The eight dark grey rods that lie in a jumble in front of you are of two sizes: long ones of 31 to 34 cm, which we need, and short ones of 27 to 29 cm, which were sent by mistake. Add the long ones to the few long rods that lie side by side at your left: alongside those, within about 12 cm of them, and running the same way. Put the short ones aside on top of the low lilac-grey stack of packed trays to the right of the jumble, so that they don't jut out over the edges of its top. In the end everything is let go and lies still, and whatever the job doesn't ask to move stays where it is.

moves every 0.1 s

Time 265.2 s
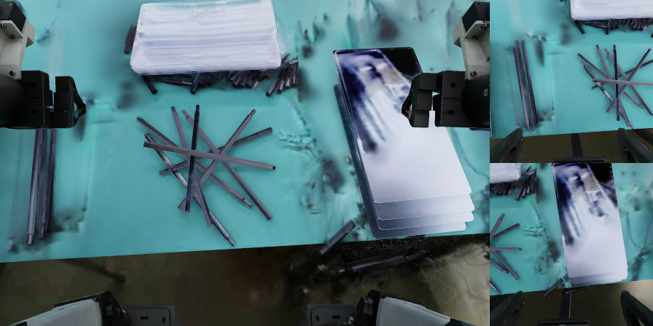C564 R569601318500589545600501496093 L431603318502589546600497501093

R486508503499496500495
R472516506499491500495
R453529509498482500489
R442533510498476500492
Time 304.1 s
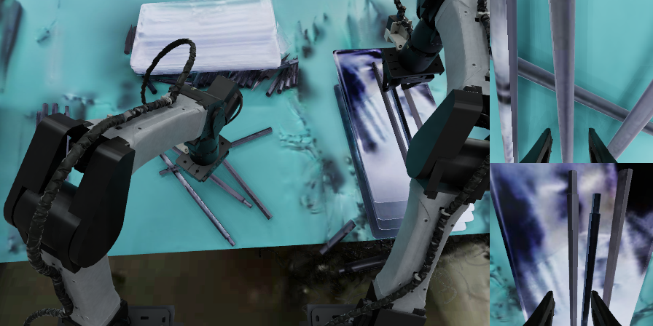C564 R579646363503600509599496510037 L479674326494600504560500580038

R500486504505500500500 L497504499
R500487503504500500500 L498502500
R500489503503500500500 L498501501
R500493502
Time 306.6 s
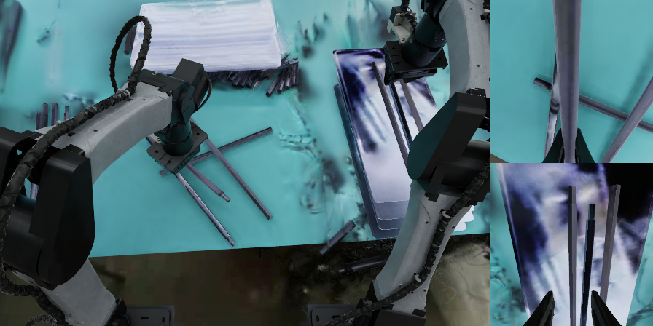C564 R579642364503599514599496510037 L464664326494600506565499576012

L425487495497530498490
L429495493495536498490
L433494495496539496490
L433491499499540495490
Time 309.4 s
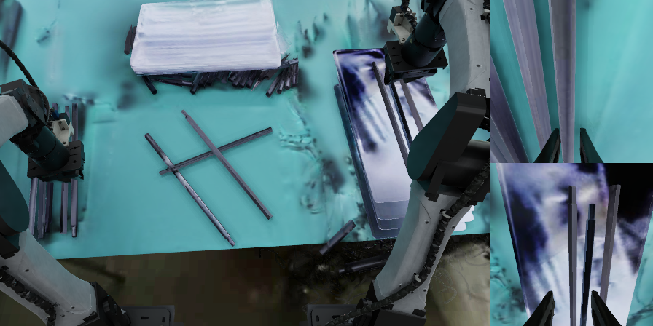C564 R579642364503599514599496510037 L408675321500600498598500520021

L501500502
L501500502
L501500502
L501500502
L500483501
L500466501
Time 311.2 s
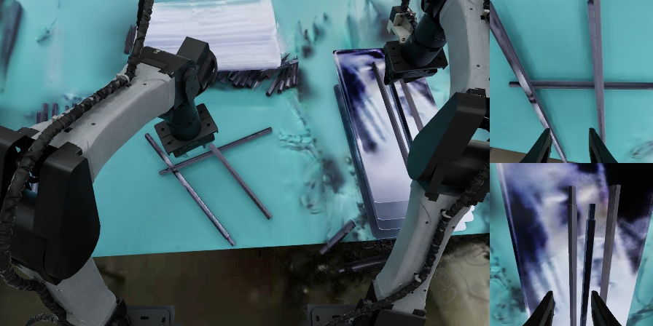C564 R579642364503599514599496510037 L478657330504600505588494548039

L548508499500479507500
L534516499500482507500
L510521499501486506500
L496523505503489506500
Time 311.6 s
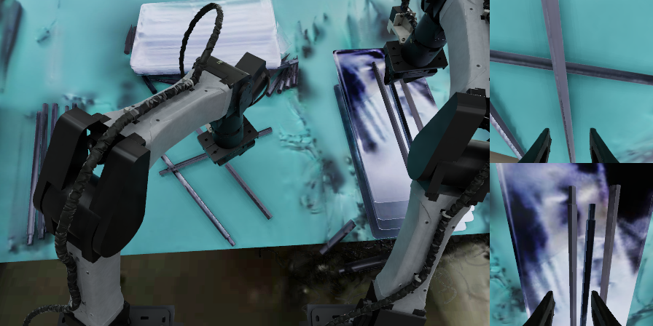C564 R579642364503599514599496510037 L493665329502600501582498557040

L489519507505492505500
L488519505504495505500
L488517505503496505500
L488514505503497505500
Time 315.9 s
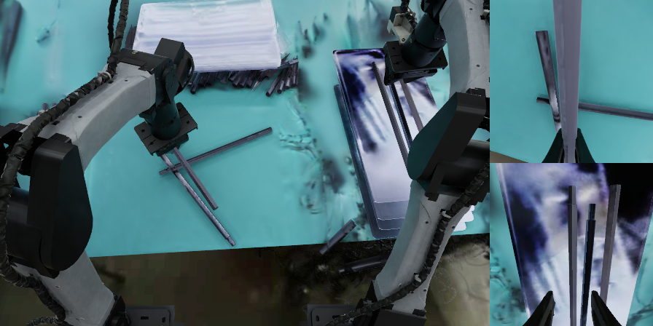C564 R579643364503599514599496510037 L460660332498600504582500557012

L422507501496528499490
L423503503498529498490
L422502504499529499490
L423502504499529499490
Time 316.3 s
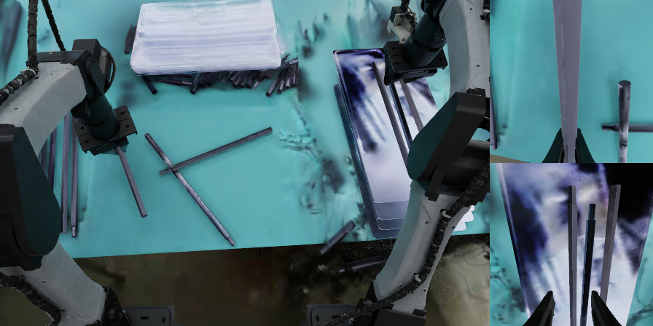C564 R579643364503599514599496510037 L432661331499600501591501542012

L431509505499526499490
L438517508498523499490
L462531507497519499490
L480539507498515498490
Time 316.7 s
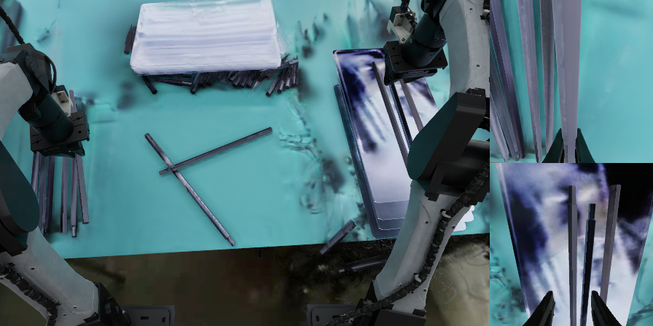C564 R579643364503599514599496510037 L413664330499600499596501528012

L493536507500511499490
L499534507501508499490
L501530506501505499490
L501527506500504499490
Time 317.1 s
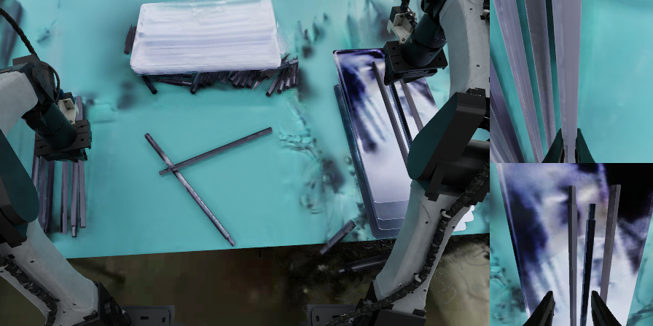C564 R579643364503599514599496510037 L412671331499600499597501523012

L501521505500503499490
L501517504500503499490
L501515502
L502514501499502498490
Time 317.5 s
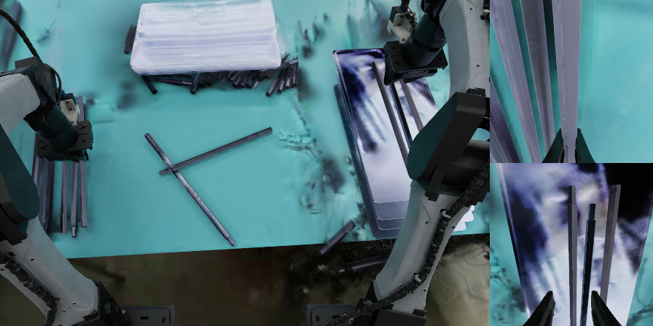C564 R579643364503599514599496510037 L411672332499600500598501522012

L502514501499502498490
L502513501499502498490
L503512500499502498490
L502508500
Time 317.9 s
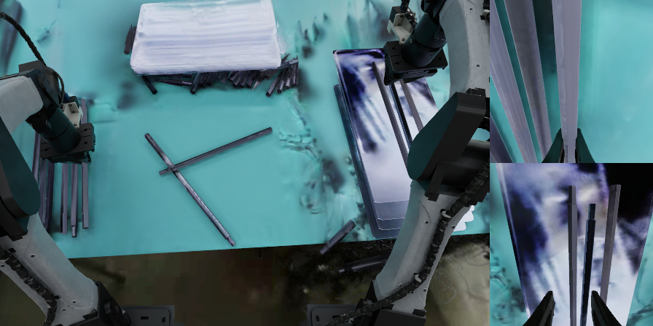C564 R579643364503599514599496510037 L412675332500600499598500521012

L501503501
hold
hold
L501500501500500500514
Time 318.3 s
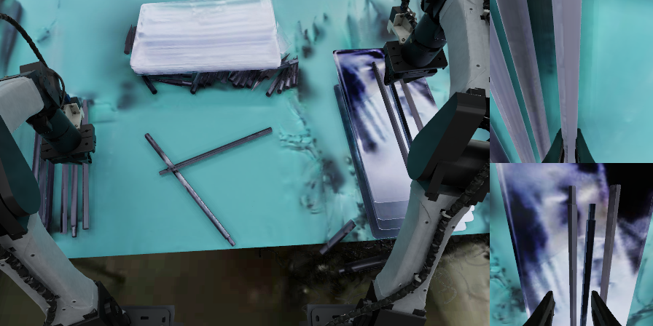C564 R579643364503599514599496510037 L412676332500600499598500520012

L501500501500500500509
L501500500500500500507
L499501500
L498500499
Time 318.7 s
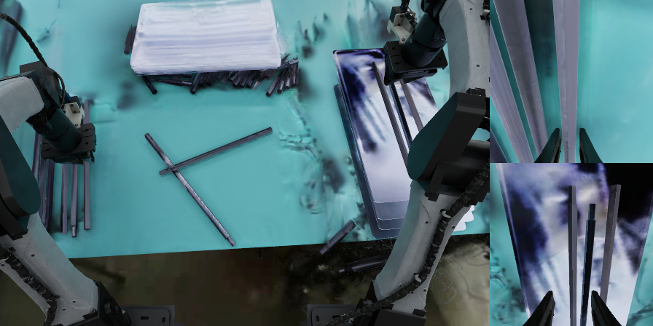C564 R579643364503599514599496510037 L412675332501600500598499520021

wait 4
L500481499
L501462499
L522450493501494500505
L542442487503489501505
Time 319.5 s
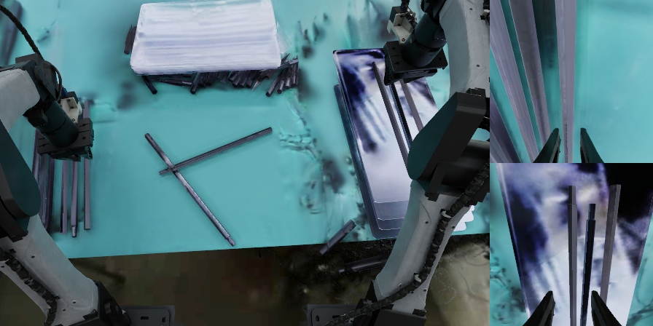C564 R579643364503599514599496510037 L414669332501600499598499522023

L567451476504482501508
L580464469503477500506
L583478464502471499508
L581484466502468499505
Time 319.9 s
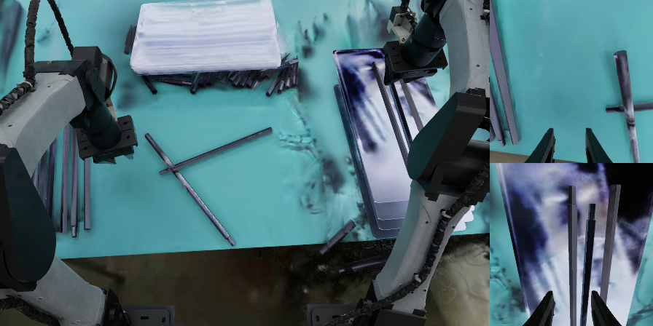C564 R579643364503599514599496510037 L442659325500600501594500533033

L578488469503467500507
L575489472504467501505
L559502477504470501500
L545513481504474501500
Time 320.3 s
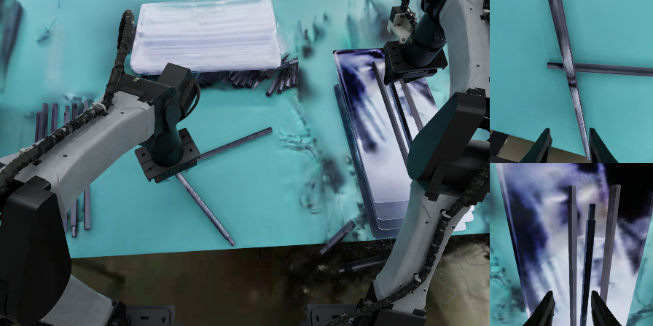C564 R579643364503599514599496510037 L468660316499600501586501550039

L521522491504479501500
L506526502504484501500
L498525508504489501500
L497523508504493500500
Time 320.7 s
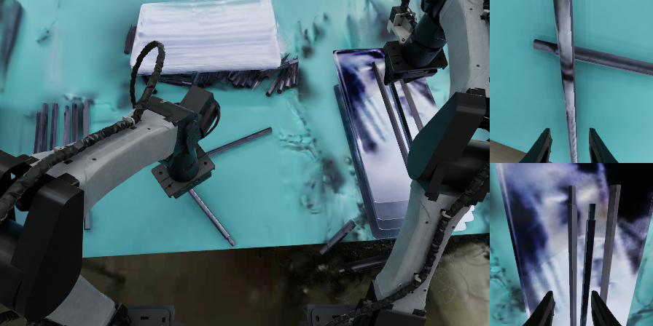C564 R579643364503599514599496510037 L472668314497600501580502560039

L497517508504495500500
L497514508504496500500
L498511508504497500500
L497509505503497500500
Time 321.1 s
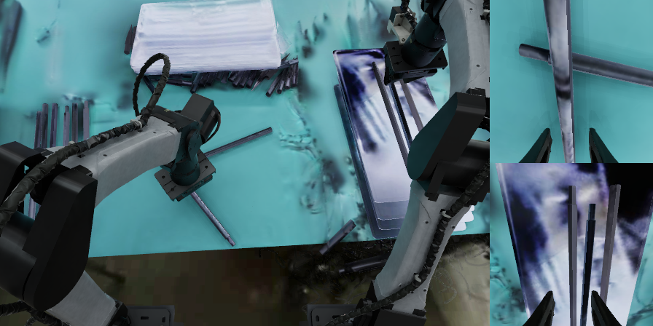C564 R579643364503599514599496510037 L472673315498600502579500561039

L496505504503497501500
L496501504502497501500
L496500503502497501500
L496499503501497501500
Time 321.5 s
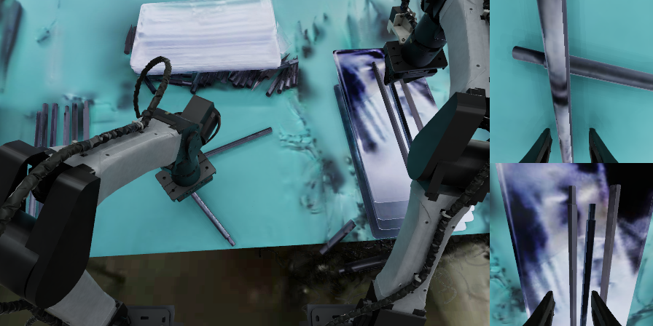C564 R579643364503599514599496510037 L472674315498600503579499561039

L495499502501497501500
L495499502501497501500
L496499502501497501500
L498499501
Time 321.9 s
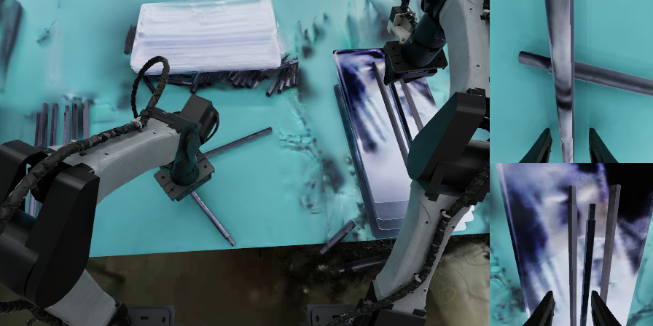C564 R579643364503599514599496510037 L471675315497600504578500563039

hold
hold
hold
hold
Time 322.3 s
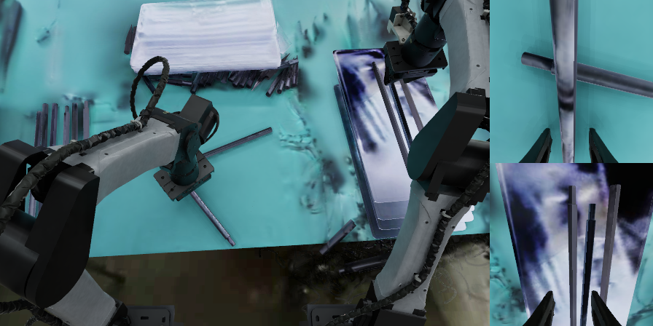C564 R579643364503599514599496510037 L471674316497600504577500564039

R484501496500503500500 L500499500500500500461
R469502493499507500500 L500499500500501500461
R445502486498514501500 L500499500500501500483
R430493486501521500500 L500499500500501500490
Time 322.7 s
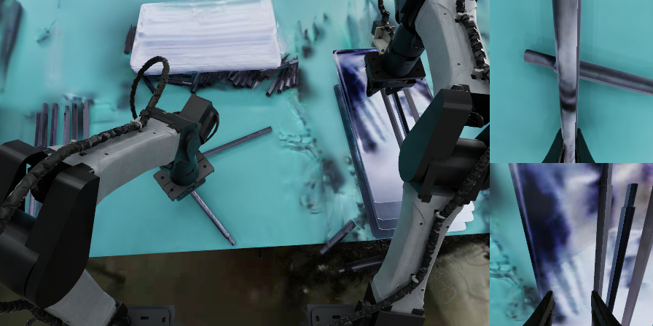C564 R567649360502600505600498505037 L471674316496600504577500564012

R424485485504529499500 L500483500500501500490
R426483486504535499500 L499467500500501500490
R429488485503541500500 L478457504501503499490
R431493483501545501500 L457451509502506499490
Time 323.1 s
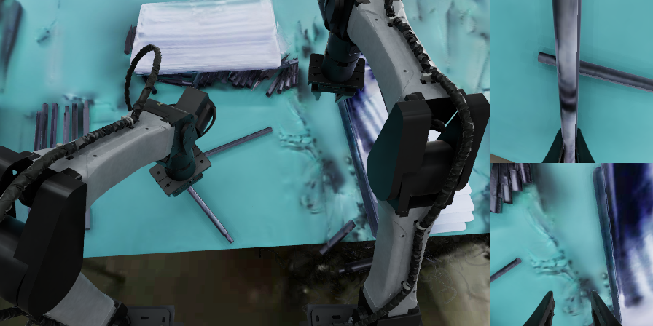C564 R540647355504600506598498480037 L467668317496600505577500564012

R432495479499547502500 L432465508500510499490
R431496478498548502500 L423480506497516500490
R431498480498548503500 L423492505496521499490
R429503480497547503500 L426495506497525498490
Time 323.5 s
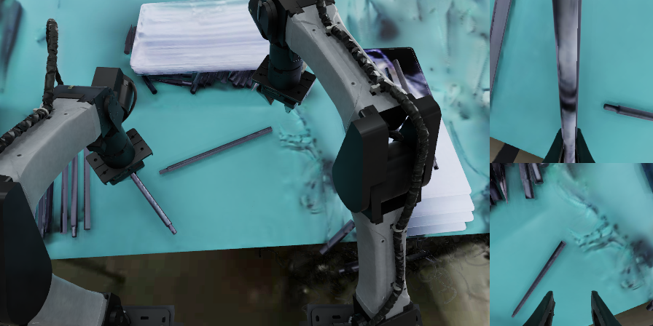C564 R515645349503600505583500444037 L440662318496600503579501562012

R431514478495545504500 L428495510498528497490
R432521478495543504500 L428496514499530497490
R443529480496537503500 L427498516499530497490
R453534485497532503500 L427499516498529497490
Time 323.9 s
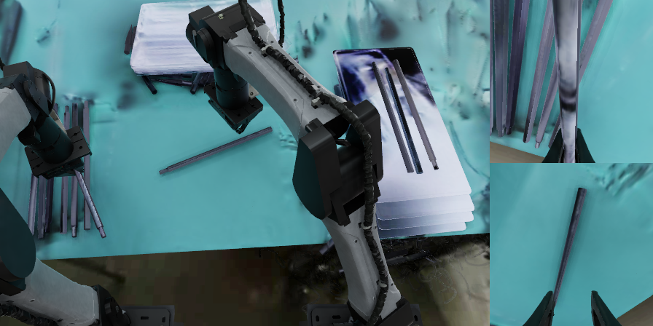C564 R493652342500600500560500420037 L412662320497600501588502547012

R467532492499525502500 L426499516499528497490
R477531496499520502500 L426499516499526497490
R487526499499514501500 L434505513499523497490
R491521499499509501500 L442512512499520497490
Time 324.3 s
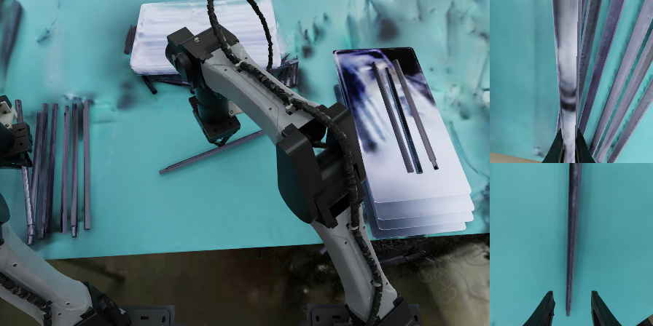C564 R485660340498600500545500411037 L386663323497600500595503532012

R495514499500506500500 L466522508499516497490
R498509498499503500500 L484529506500512497490
R499507497 L497527506501509497490
R501507497 L500525507502506498490
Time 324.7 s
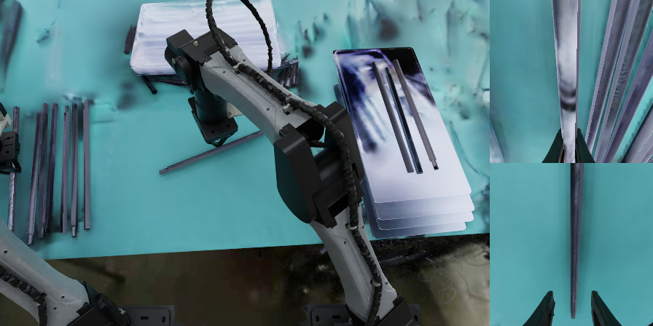C564 R484661341497600500543502410037 L378670323499600498597502524012

R501507496 L502522508502505498490
R501507496 L503519508502504498490
R501506496 L503513508502503498490
R501504497 L503509507502503498490
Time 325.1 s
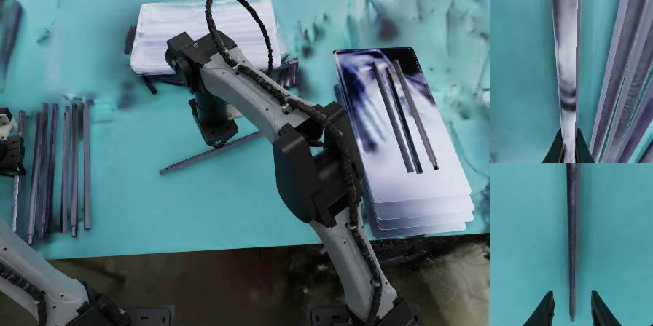C564 R485662340498600499542500409037 L378674323498600498597502522012

R500502498 L504507506502503498490
L504507505502503497490
L505507505501503497490
L505506505501502497490
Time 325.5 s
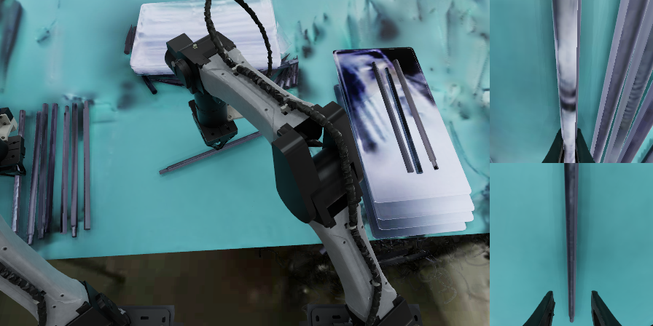C564 R485663340498600499542500409037 L378674324498600498598502521012

L504505505501502498490
L503502504
L501500504
L501500503
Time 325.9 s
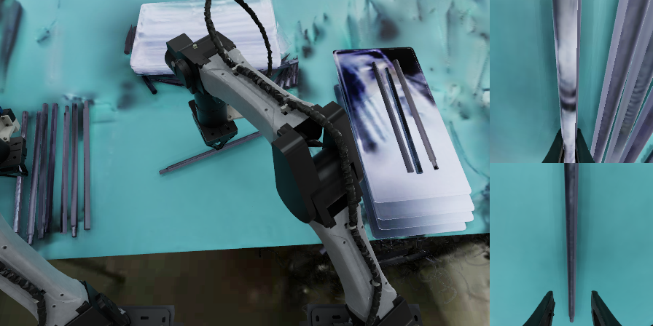C564 R485663340498600499542500409037 L378675324499600498598501521012

R501510501 L501500502501500499514
R501521501500500499500 L501500502501500499510
R501526502 L501500502501500499507
R499526504
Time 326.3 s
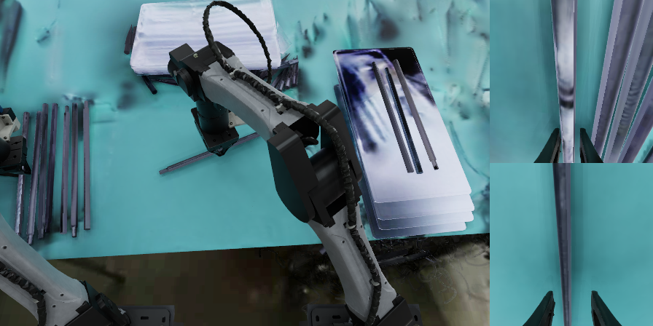C564 R486669338500600497542497409037 L379675324500600500598500520021

R498520506503501501500 L500487500
R497515507504501501500 L500473500
R497511507504500501500 L503453495500500500533
R497508507503500501500 L507436490500500500533
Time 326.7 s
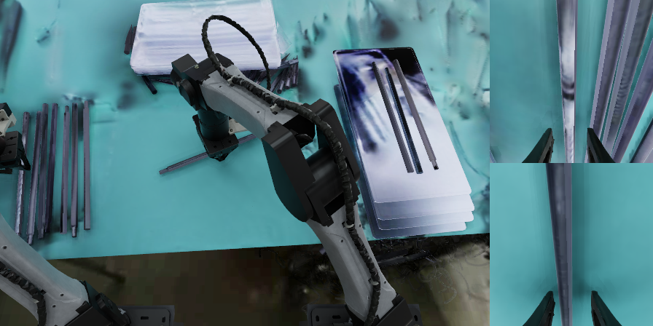C564 R485674339499600497542498409037 L379671325501600499598499520044

R498505506 L514432480500500500540
R499503504 L518431475501500501527
R500502503 L518443474500500501530
R500502504 L517456476499500500517
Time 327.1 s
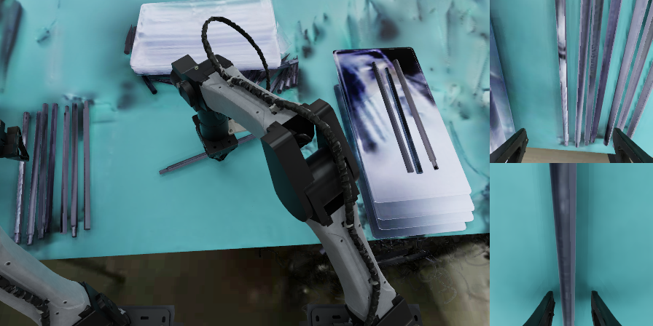C564 R485675339499600498542498409037 L382654320500600501598500520089

R500502504 L512473482498500500508
R500502504 L508483487
R500502504 L504486492
R500502504 L503487494
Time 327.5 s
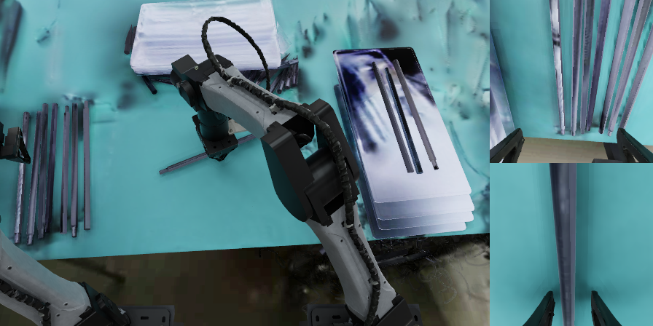C564 R485675339499600498542498409037 L384652318502600499598498520093

R500502504 L502487495
R500502504 L502487495
R500502503 L502488495
R500502503 L501491496
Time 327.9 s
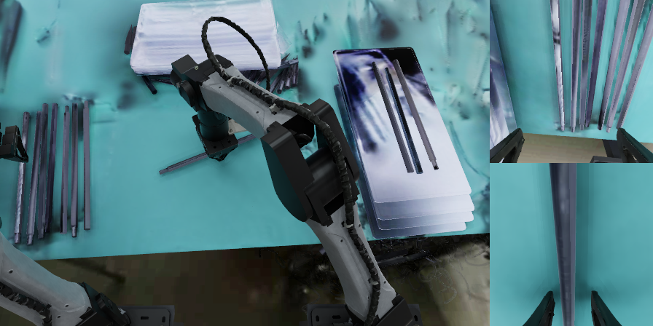C564 R485675339499600498542498409037 L385648317501600500598499520093

R500502503 L500497497
R500502504 L500502498
R500502503 L499503499
R500502504 L499503500
R500502504 L499503500
R500502504 L500503500
R500502504 L500503500
R500502503 L500503500
R500502504 L500503501
R500502504 L500502501
R500502504 L500502501
R500502503 L500502501
R500502504 L500502501
R500502504 L499502500
R500502504 L499502500
R500502504 L499502500
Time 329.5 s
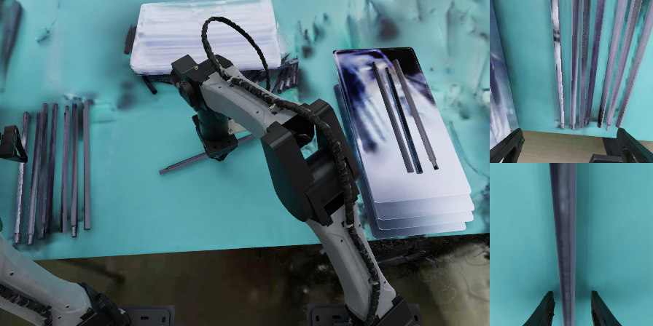C564 R485675339499600498542498409037 L385648317500600500598500520093

R500502504
R500502503
R500502503
R500502504
R500502504
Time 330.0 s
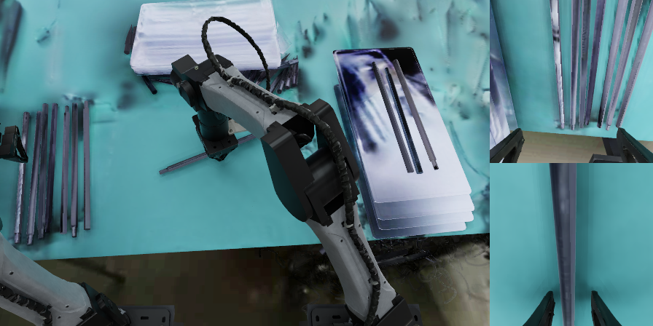C564 R485675339499600498542498409037 L385648317501600500598499520093

R500502504502500500462
R500502504502500500462
R501502502501500500484
R501501502501500499489
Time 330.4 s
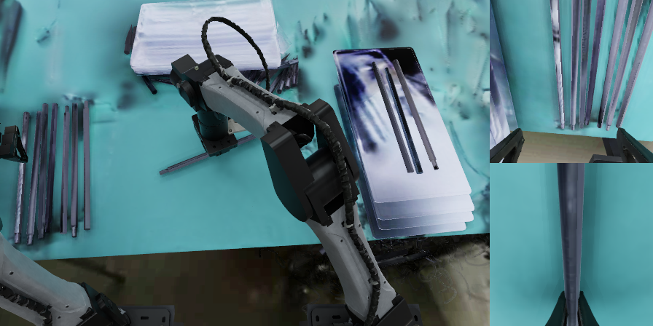C564 R485675339499600499542499409012 L385648317501600500598499520093

R501501502501500499489
R501501502501500500489
R501501502
R501501502
R501486502
R501471502
R502444501
R503420502502499500490
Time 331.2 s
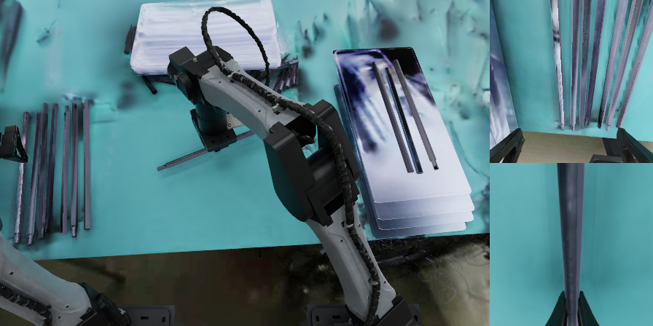C564 R484667340498600499542500409012 L385648317501600500598500520093

R524418502502491500490
R547428498501483498490
R574455495497474495490
R590466502498468496490
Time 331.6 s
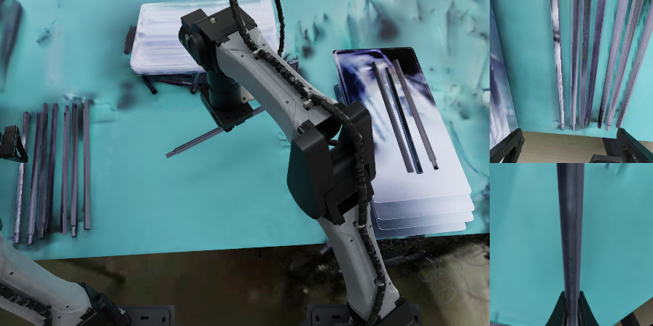C564 R495652342499600498554499416012 L385648317501600500598500520093

R594474506500461498490
R589478508503455500490
R583479509505450501490
R580479513507448502490
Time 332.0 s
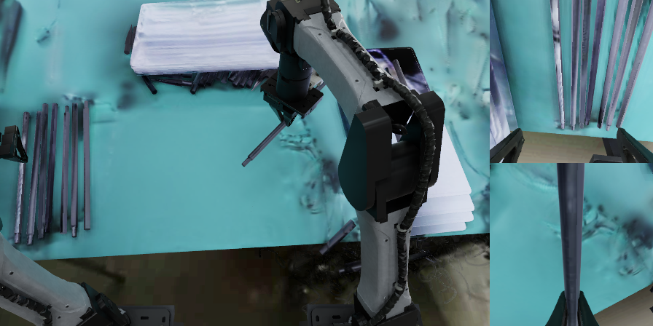C564 R525650344500600492579495439012 L385648317501600500598500520093

R580478515508448502490
R582479516508448502490
R583480514507450501490
R583480513507453500490
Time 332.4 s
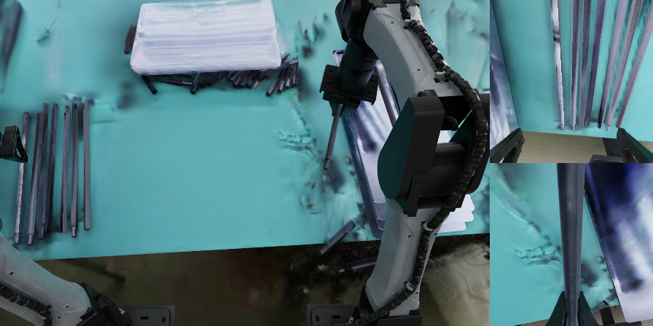C564 R551649349498600493597500476012 L385648317501600500598500520093

R573487513507459500490
R565498512505465499490
R541515508502474498490
R524524507502482498490
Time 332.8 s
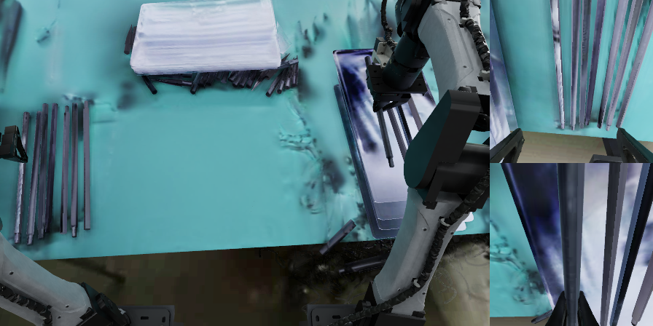C564 R571651351499600495600501502012 L385648317501600500598500520093

R511521507504488499490
R505517508504492499490
R504510510506495499490
R503507510506497499490
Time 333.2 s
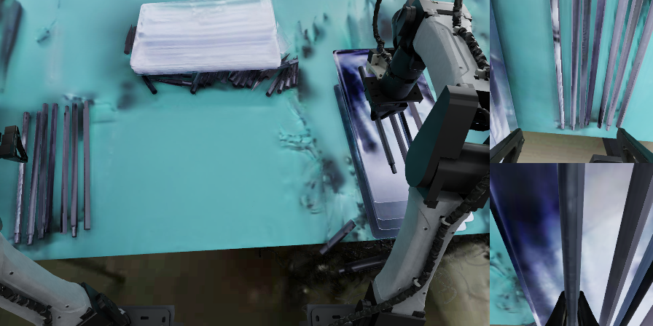C564 R572658351499600495600501509012 L385648317501600500598500520093

R503504508504498499490
R503499507504498499490
R503499506504498499490
R504499506503498499490
R503499506503498499490
R503499506503498499490
R503499506503498499490
R504499505503498499490
R504499505503498499514
R504499505503498499509
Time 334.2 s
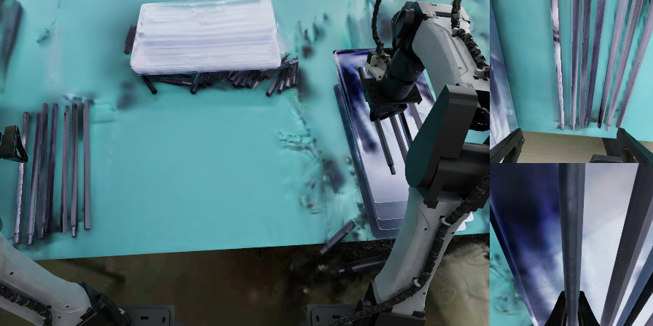C564 R571658351499600495600502510017 L385648317501600500598500520093

R503499506503498499507
R503499505503499499500
R503499505503499499500
R503499505503500499500
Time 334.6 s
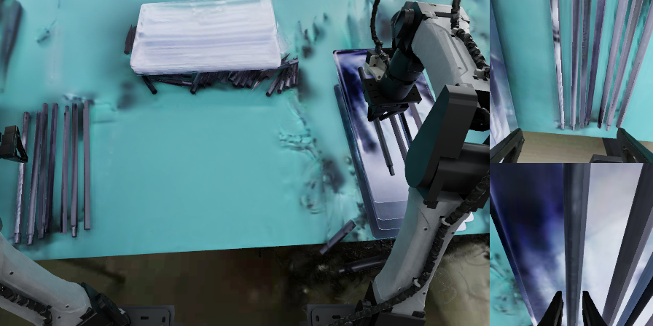C564 R571659352499600496599502511021 L385648317501600500598500520093

R503499505
R502498505
R502485504
R502471504
R501450499503500499532
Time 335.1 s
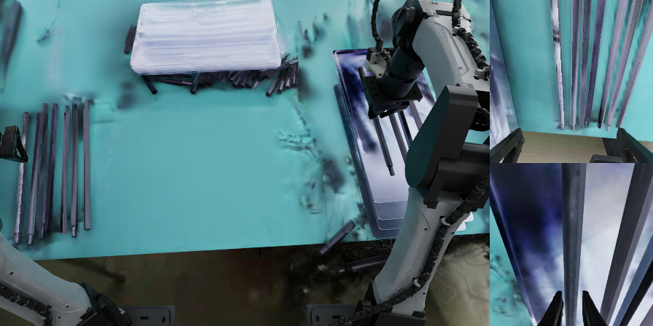C564 R572656354500600499599500512028 L385648317501600500598500520093

R499434490501500500532
R495435472501500500540
R492440458502500500527
R492450454502501500530
